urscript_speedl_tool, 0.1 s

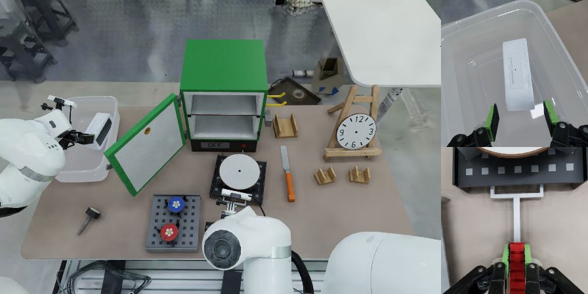R 21 844 270, 7 91 41, 98 1 -19, 21. L -473 765 561, 12 79 61, 97 2 -23, 65. Camera 867, -1 83 56, 100 1 0

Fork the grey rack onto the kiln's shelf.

speedl(in_tool([0.009, 0.007, -0.024, 0.00, 0.00, 0.00]), a=5) # right
rq_move(254) # right
speedl(in_tool([0.000, 0.000, 0.000, 0.00, 0.00, 0.00]), a=5) # left
rq_move(63) # left
